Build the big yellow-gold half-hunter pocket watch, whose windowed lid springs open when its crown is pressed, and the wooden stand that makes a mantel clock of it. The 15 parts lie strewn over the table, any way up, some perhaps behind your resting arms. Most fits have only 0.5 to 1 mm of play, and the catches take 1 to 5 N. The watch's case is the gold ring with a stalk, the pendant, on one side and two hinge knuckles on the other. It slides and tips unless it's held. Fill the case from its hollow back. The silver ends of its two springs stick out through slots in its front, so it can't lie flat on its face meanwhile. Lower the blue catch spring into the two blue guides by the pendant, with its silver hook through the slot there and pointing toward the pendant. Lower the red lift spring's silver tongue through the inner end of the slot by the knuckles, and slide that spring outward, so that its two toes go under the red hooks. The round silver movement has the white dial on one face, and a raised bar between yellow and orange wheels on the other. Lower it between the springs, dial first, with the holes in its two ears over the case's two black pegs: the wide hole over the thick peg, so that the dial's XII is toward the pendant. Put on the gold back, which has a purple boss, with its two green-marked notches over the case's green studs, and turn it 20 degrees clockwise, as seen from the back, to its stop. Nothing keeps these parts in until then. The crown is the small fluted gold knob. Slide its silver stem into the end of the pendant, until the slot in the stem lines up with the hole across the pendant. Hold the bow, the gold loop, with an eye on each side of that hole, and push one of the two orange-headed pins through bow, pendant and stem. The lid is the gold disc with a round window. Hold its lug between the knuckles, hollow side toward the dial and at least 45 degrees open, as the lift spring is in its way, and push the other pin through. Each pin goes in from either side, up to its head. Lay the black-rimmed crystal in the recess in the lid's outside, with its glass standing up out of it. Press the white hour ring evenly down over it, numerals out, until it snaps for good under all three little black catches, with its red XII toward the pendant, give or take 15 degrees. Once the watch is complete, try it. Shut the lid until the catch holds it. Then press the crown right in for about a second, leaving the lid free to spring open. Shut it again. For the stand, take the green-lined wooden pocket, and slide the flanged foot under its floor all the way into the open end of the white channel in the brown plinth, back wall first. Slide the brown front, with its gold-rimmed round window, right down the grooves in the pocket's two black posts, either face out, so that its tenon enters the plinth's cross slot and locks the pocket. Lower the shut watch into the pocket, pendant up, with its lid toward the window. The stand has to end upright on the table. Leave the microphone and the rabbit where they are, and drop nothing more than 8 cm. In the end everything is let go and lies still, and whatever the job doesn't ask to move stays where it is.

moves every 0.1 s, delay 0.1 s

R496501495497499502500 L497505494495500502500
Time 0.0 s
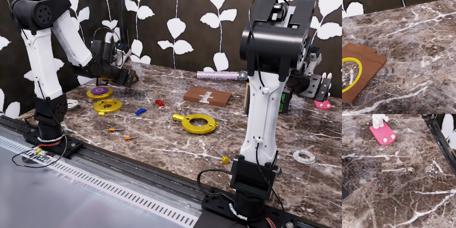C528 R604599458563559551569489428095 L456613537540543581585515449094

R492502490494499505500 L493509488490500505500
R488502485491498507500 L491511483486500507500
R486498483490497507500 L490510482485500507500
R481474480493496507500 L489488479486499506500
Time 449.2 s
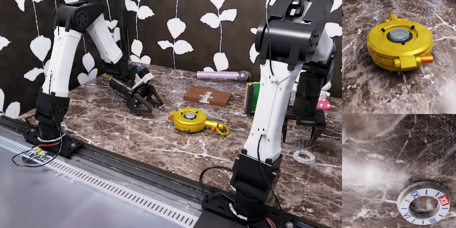C528 R588622427499600497595500468067 L487624489580530448445499416061

R513493497503497498500
R512493498503498498500
R513493498503498498500
R513493498503498499500
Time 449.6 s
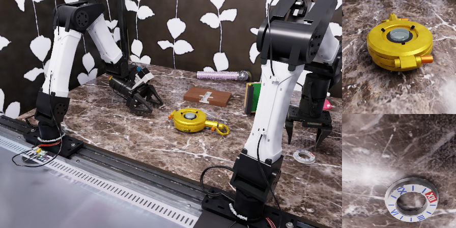C528 R590622424499600497595500469067 L487624489580530448445499416061

R511493499503498499500
R509493502503499498500
R507493503503499498500
R507493504503499498500
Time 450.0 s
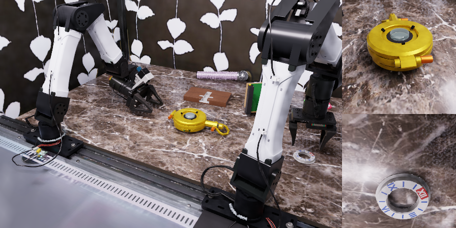C528 R592622423499600497595500470067 L487624489580530448445499416061

R506493504503499498500
R506493504503499498500
R506493504503500498500
R506494504503500499500
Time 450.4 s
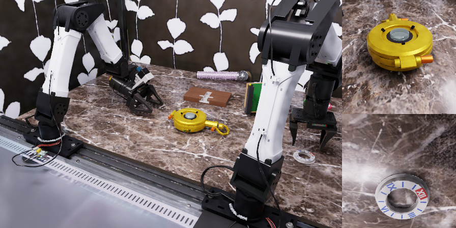C528 R593622423500600497596500471067 L487624489580530448445499416061

R504495503
R501496502
R499498502
R498498502
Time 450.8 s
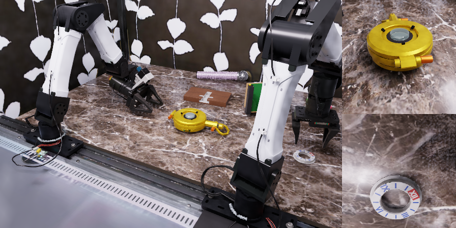C528 R594621423501600498596499471067 L487624489580530448445499416061

R498498501
R499498501
R499498501
hold
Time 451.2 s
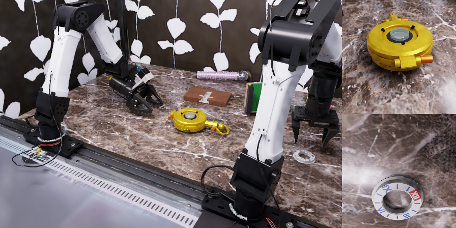C528 R594621424500600499596500471067 L487624489580530448445499416061

hold
hold
hold
hold
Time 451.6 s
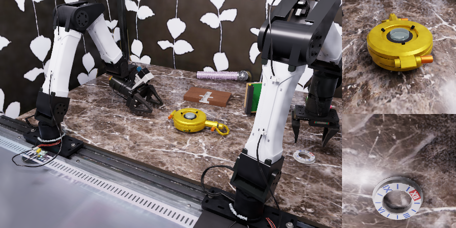C528 R594620424501600500596499471067 L487624489580530448445499416061

hold
R502505503501500498500
R505510507502500497500
R504516505502500498500
R500521502
R496524498
R494524496497500502500
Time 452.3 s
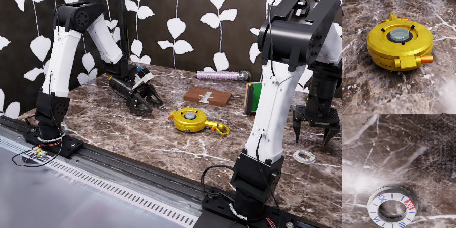C528 R596622426504600503596497471067 L487624489580530448445499416061

R495523497497500502500
R495523496497500503500
R493525495496500503500
R493525494496500504500
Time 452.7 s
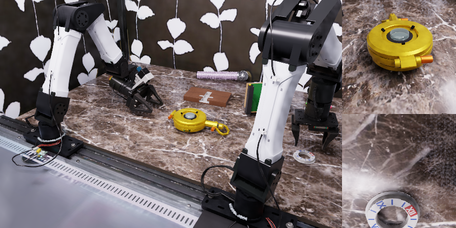C528 R596624425504600503596497471067 L487624489580530448445499416061

R493523494496500503500
R493520495496500503500
R494517495497500503500
R494515496497500503500
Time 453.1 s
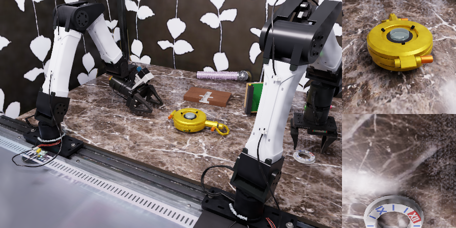C528 R595627425503600502596498471067 L487624489580530448445499416061

R494515496497500503500
R494515495497500503500
R494513496497500503500
R496508498
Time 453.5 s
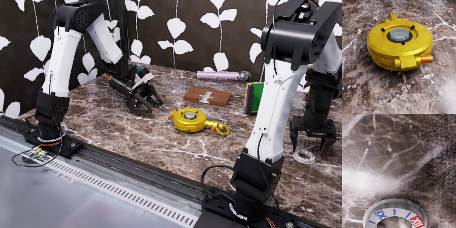C528 R594629424501600501596499471067 L487624489580530448445499416061

R499503500
hold
hold
hold
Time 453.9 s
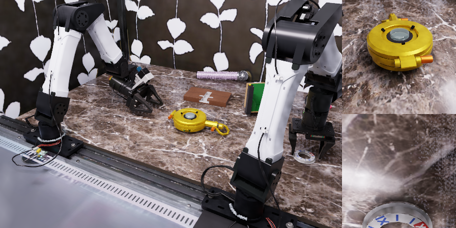C528 R594630424501600500596499471067 L487624489580530448445499416061

R499500500500500500473
R499500500500500500473
R499500500500500500485
R500499500500500500488
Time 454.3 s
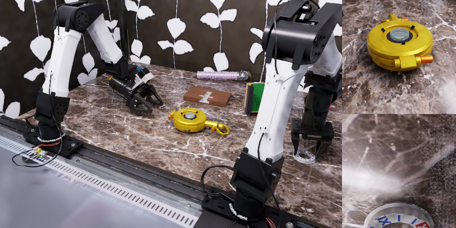C528 R594631424500600500596499471053 L487624489580530448445499416061

R500499500500500500488
R500499500500500500488
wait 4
R500497500500500499490 L499500500
R500494500501500498490 L498501501
R500487500503500496490
R500479500505500494490
R497477502505505494490
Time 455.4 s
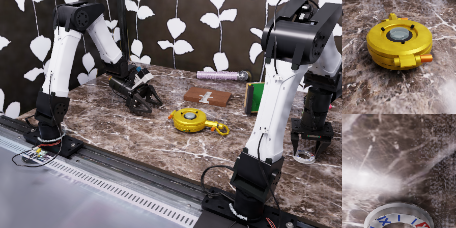C528 R593630424501600500596499471053 L487624489580530448445499416061

R494478505505510495490
R488484505502513497490
R485487503501515499490
R477488507500515499490
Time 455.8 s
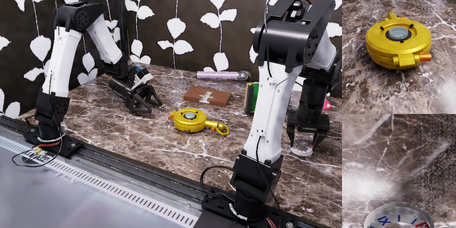C528 R590625426505600505594497465053 L487625488580530448445499416061

R471488512500515499490
R468488515499514499490
R467489516499515500490
R468488517499516500490
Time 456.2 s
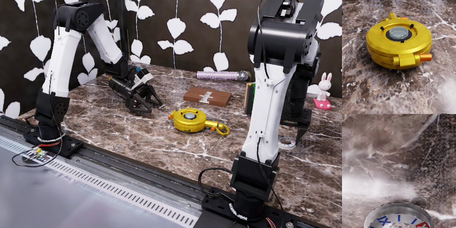C528 R579623431503600504590498457053 L487624489580530448445499416061

R471486519500516499490
R472484523501515498490
R472485524501515498490
R472487522500515498490
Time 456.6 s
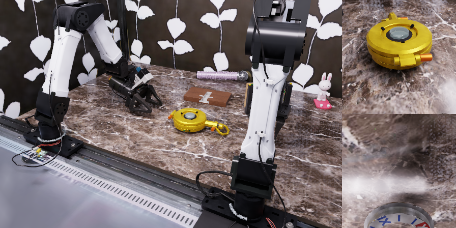C528 R566621438502600502586500448053 L487624489580530448445499416061

R471490522499515499490
R471491521498515499490
R472491522499515499490
R471490522499515499490
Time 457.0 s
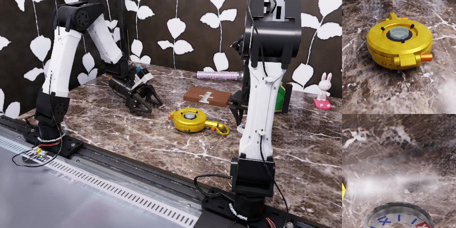C528 R554619445501600501580500441053 L487624489580530448445499416061

R470489522499515499490
R470490522499514499490
R469490522499514500490
R469490522498514500490
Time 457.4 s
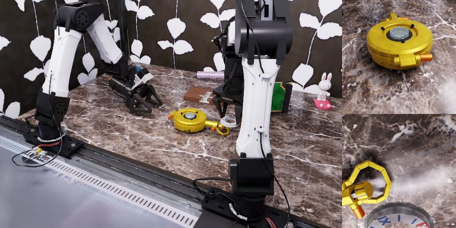C528 R543616452500600500574500433053 L487624489580530448445499416061

R470490521498514500490
R468491521498513500490
R467491519498513500490
R469491519498513500490
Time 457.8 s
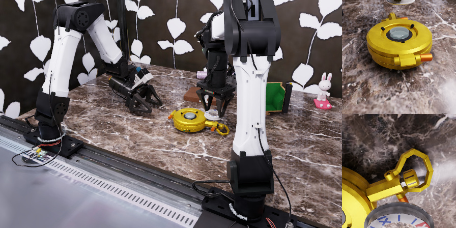C528 R531614459499600499568500426053 L487624489580530448445499416061

R472493519499511500490
R478495517499509500490
R482497515499507499490
R486498513500506499490
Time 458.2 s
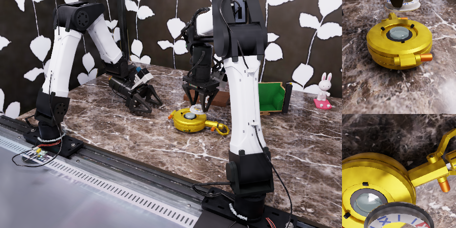C528 R520613465498600499562501421053 L487624489580530448445499416061

R491498510500504499490
R495501507
R498503507
R498505507
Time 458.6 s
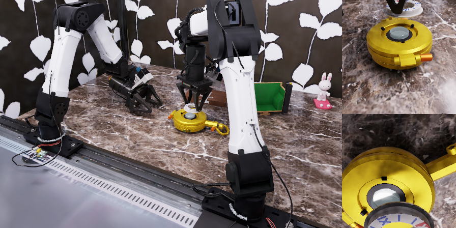C528 R516613468497600499560500420053 L487624489580530448445499416061

R498506509500500499490
R497505510
R497505511
R497504511
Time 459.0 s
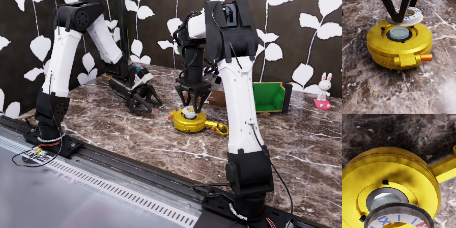C528 R515616468498600496559498420053 L487624489580530448445499416061

R498502510503500499490
R500500510503500499490
R501498509503500499490
R502498508503500499490
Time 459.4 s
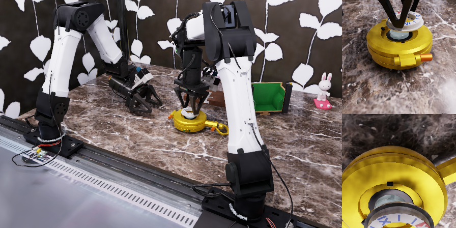C528 R514617468498600496560498420053 L487624489580530448445499416061

R502498508
R502498508
R502498507
R502499506
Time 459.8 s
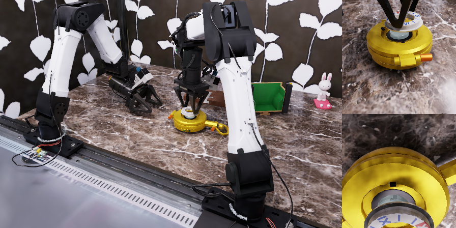C528 R514617469497600498560500420053 L487624489580530448445499416061

R502500504
R503501502
R503501501
R502500500
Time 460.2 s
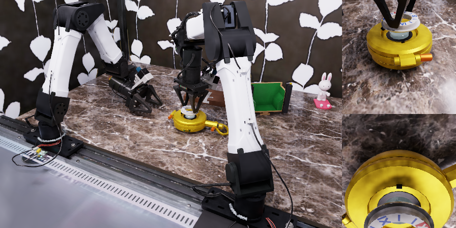C528 R514617470498600499560500420053 L487624489580530448445499416061

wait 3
R500502500
R500504500498500500490
R500506500
R500508499497500499490
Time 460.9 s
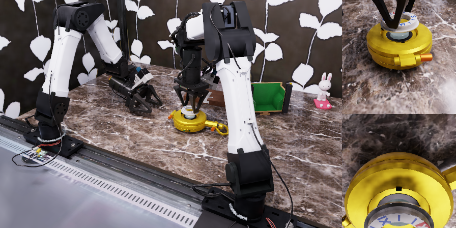C528 R515617471499600499560500420053 L487624489580530448445499416061

R500505497
R500502498
R500500498
R500499497
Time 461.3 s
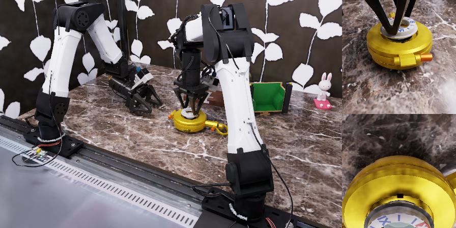C528 R515619471499600497560499420053 L487624489580530448445499416061

R500500497
R500500496
R500500496
R500500497
R500500498
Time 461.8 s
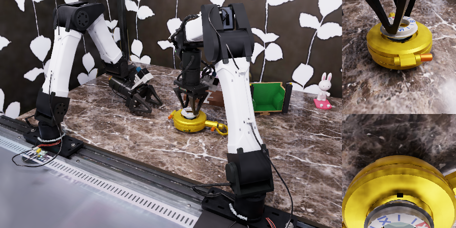C528 R515619471499600497560498420053 L487624489580530448445499416061

hold
hold
hold
hold
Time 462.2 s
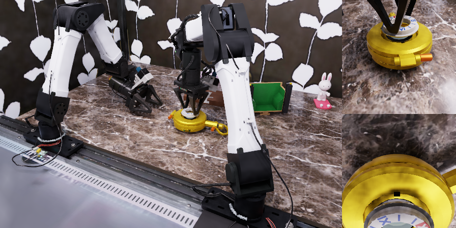C528 R515619470499600496560497420053 L487624489580530448445499416061

R500501500
R499502500
R500502500
R499504500
R499505500499499500490
R499505500
R499505501
R499503502
R500503502
R500503503
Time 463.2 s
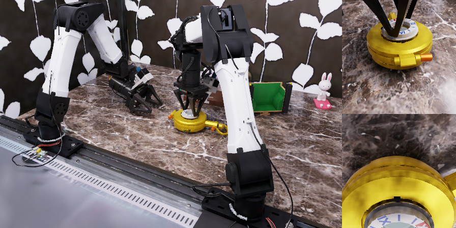C528 R515620470500600495560496420053 L487624489580530448445499416061

R500503505
R501504506502500501490
R501505504
R501506503
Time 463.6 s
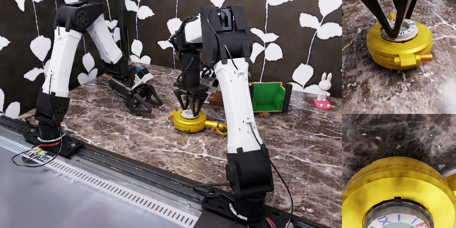C528 R515620471500600495560496420053 L487624489580530448445499416061

R502507502
R502508502
R501509501
R501509499
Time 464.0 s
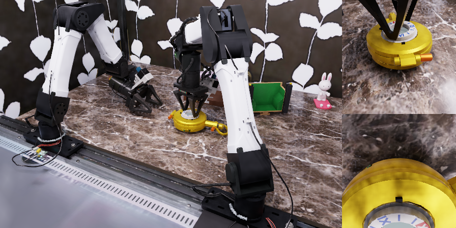C528 R515621471500600495560496420053 L487624489580530448445499416061

R501510499503500499490
R501513499504500498490
R503513493500500497490
R504514487496500496490
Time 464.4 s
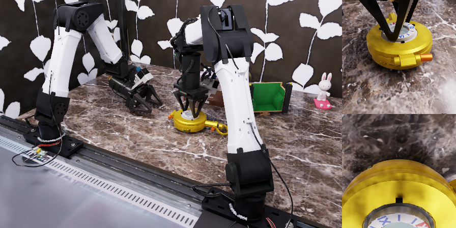C528 R515622471500600498560498420053 L487624489580530448445499416061

R503514488494500497490
R501514489492499498490
R501514492493499500490
R500513495493499502490
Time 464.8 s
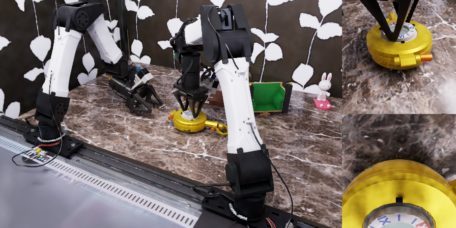C528 R515622471501600497560498420053 L487624489580530448445499416061

R501514498496500504490
R501514500498500505490
R501514499500500504490
R502515497502500502490
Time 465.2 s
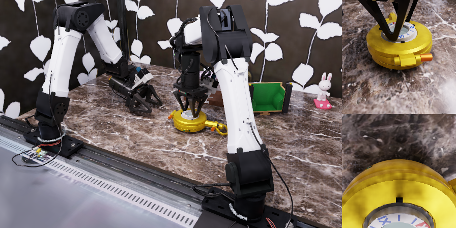C528 R515621471501600496560497420053 L487624489580530448445499416061

R503515494502500500490
R502514491500500498490
R501511490497500499490
R501509490495500500490
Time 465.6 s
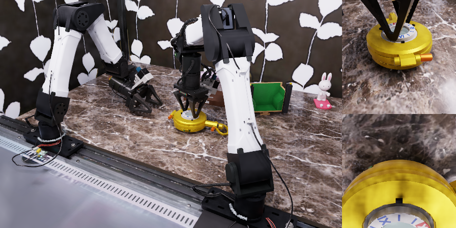C528 R515622471499600499560500420053 L487624489580530448445499416061

R501505495497500500490
R502500500499500500490
hold
R502501500
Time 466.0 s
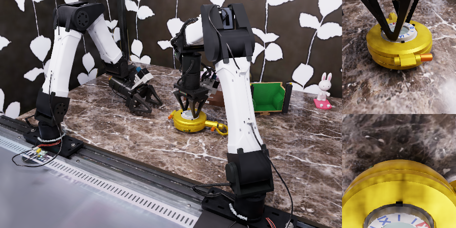C528 R515622471499600499560500420053 L487624489580530448445499416061

R502501500
R502501500
R502501500
R502501500
R502501499
R501501499
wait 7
R500501497497500501490
R500501494495500501490
R500501498496500501490
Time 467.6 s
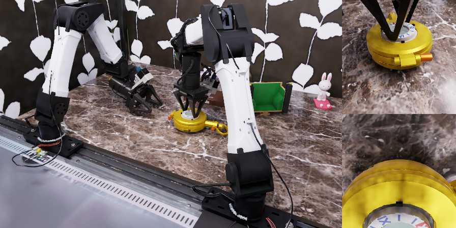C528 R515622471500600499560499420053 L487624489580530448445499416061

R499502501
R500504500
R500506499
R500509498
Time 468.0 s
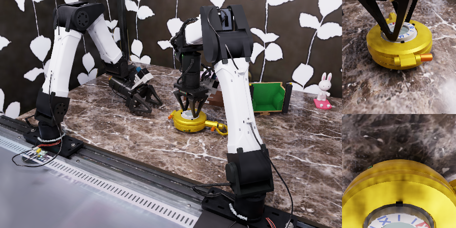C528 R515621471499600496560497420053 L487624489580530448445499416061

R499512496499500500490
R499514496500500499490
R500515496502500498490
R502515491499500497490
R503515486495500495490
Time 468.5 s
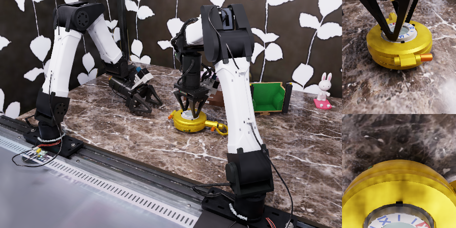C528 R515622471499600498560499420053 L487624489580530448445499416061

R502514487492500496490
R501514488491500497490
R501514492491500499490
R500514495492500501490
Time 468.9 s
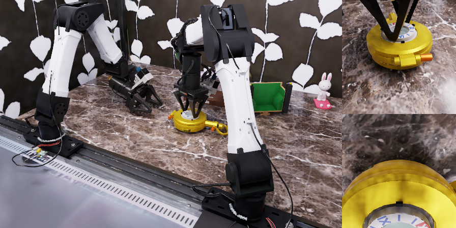C528 R515622471499600498560499420053 L487624489580530448445499416061

R501515497495500502490
R500515499498500504490
R500516498500500503490
R501516497501500501490
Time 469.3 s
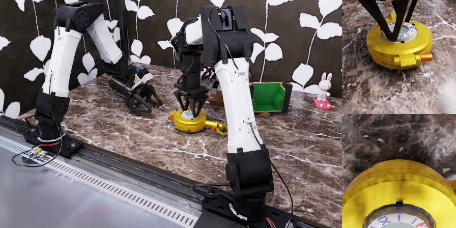C528 R515622471499600497561498420053 L487624489580530448445499416061

R502515494500500499490
R502515490499500497490
R500513489496500497490
R500510489494500498490
